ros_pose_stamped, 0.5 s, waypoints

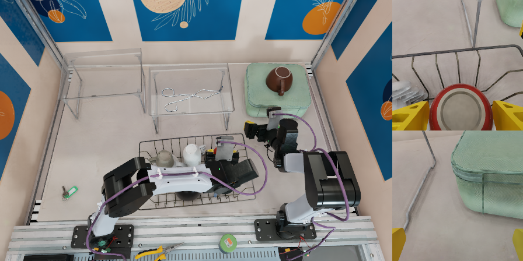R 381 -265 83, 88 25 -42, 19 -97 -17, 93. L 245 -101 110, 82 -6 -56, -7 -100 0, 55. Camera -144 2 964, 49 -2 -87, -4 -100 0
right_pose: {position: {x: 0.3813, y: -0.2651, z: 0.0826}, orientation: {x: -0.841, y: -0.036, z: -0.526, w: 0.124}}
right_gripper: {position: 0.0930}
left_pose: {position: {x: 0.2455, y: -0.1014, z: 0.1097}, orientation: {x: 0.884, y: -0.031, z: 0.467, w: 0.018}}
left_gripper: {position: 0.0548}

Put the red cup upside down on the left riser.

right_pose: {position: {x: 0.3814, y: -0.2651, z: 0.0827}, orientation: {x: -0.841, y: -0.036, z: -0.526, w: 0.124}}
left_pose: {position: {x: 0.2548, y: -0.0939, z: 0.1720}, orientation: {x: 0.884, y: -0.036, z: 0.466, w: 0.015}}
left_gripper: {position: 0.0143}
